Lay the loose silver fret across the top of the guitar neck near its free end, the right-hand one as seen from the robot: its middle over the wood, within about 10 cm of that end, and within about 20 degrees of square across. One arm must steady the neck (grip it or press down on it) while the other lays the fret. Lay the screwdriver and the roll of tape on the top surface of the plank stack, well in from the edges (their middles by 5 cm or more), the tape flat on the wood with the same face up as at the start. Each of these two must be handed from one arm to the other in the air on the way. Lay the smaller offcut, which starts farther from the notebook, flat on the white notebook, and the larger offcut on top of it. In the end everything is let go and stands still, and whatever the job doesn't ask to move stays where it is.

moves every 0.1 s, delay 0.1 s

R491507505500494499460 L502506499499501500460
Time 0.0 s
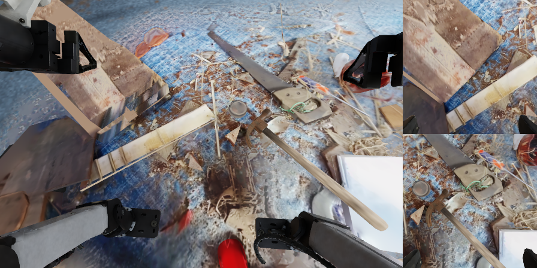C568 R570566300503589546600499496094 L434565317506589546599500487094

R482514510499488499460 L504513497498501500460
R464530520498474498460 L508527494496503501460
R451539527498464497471 L512536491496504502460
R441547534498457497481 L515543488496505503460
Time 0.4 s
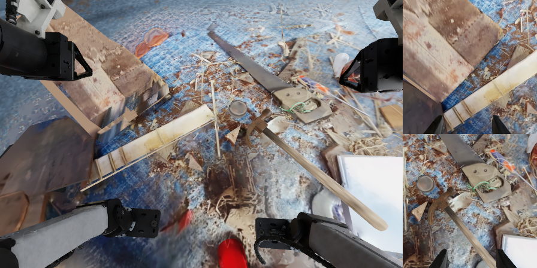C568 R562574303496590543599497516031 L436575315508592539599499484026

R436548539499453497495 L515546489496505503474
R435547541500452498500 L515548491496505503492
R434547541501451498500 L515550493496505503500
R434547540501450499500 L515551493497504503500
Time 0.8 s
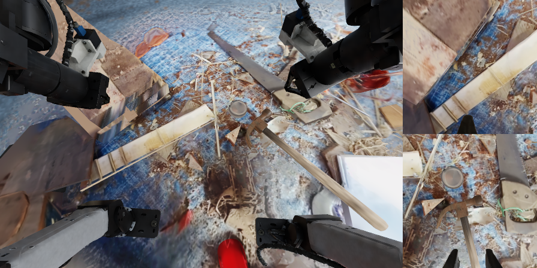C568 R541593317480593530576495565026 L444596309509596528597498475000

R433548538500449499500 L515550493497504503500
R432547537500449499500 L515549494497504503500
R431542538501448500500 L515549495497504503500
R432540536501449501500 L514546496497503502500
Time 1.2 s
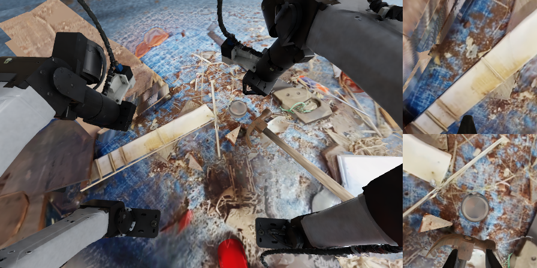C568 R524610328474595515541497591026 L449612305509597521595498469000

R433541532499449501500 L512545497497503502500
R442538524497454501500 L510538499497502502500
R450535515495459500500 L509531500498501502500
R466525502494468500500 L506522501
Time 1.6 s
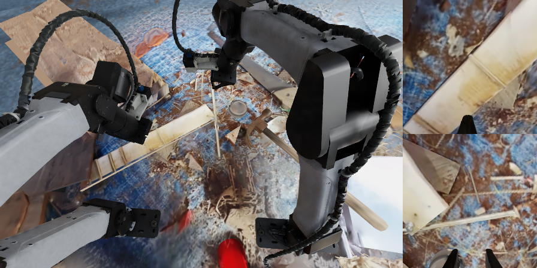C568 R502625345471596504492494599026 L454627303508599515593498464000

R477517495493475500500 L504516500500500501500
R489509487492484500500 L501509500
R495504485492491500500 L500505499
R498503482492495501500 L499503498
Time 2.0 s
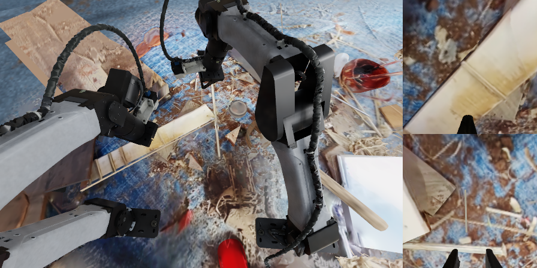C568 R498628347472596499477494597026 L455629304508598516593498463000

R498502484493497501500 L498503497
R497502486493497501500 L498503496497499502500
R497502486493498501500 L498503495497499502500
R497502488494498501500 L498503495497499502500
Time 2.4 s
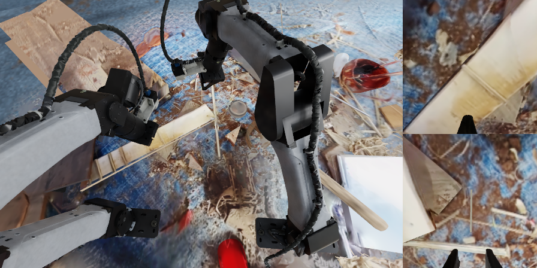C568 R498627345472596496476497597026 L455630304508598516593499463000

R497503491496499501500 L498501496
R498502495 L498501496
R500502498 L499500497
R501502499 L500500498
